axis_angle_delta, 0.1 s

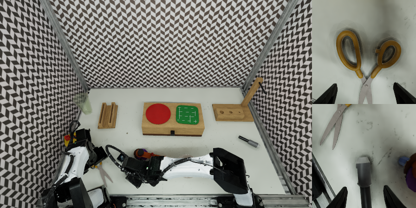R 126 177 67, 25 44 -86, 86 -50 0, 55. L 180 377 48, 12 9 -99, 64 -77 1, 87. Camera -119 57 879, 63 1 -77, 0 -100 -2

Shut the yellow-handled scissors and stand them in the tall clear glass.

right position: 0.0 -0.1 -0.2; rotation: -0.87 0.41 0.26 0.4
left position: -0.2 0.0 0.0; rotation: 0.15 0.32 -0.94 0.1; gripper: 8.6
